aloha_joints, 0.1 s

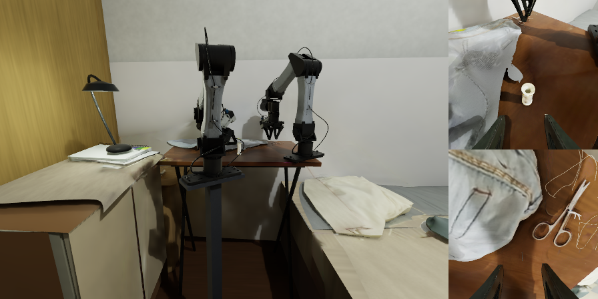R joints -11 92 56 -55 1 -5, 256 -281 45, -1 -2 -100, -10 -100 3, 45. L joints -19 66 16 2 47 40, 191 36 69, 19 -84 -51, -97 -22 0, 46. Camera -584 529 262, 84 -49 -24, -51 -86 0
[-0.330, 1.160, 0.287, 0.029, 0.824, 0.693, 0.50, -0.184, 1.604, 0.980, -0.953, 0.024, -0.083, 0.49]

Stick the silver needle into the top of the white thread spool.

[-0.333, 1.168, 0.285, 0.023, 0.821, 0.694, 0.50, -0.193, 1.612, 0.980, -0.947, 0.007, -0.087, 0.50]
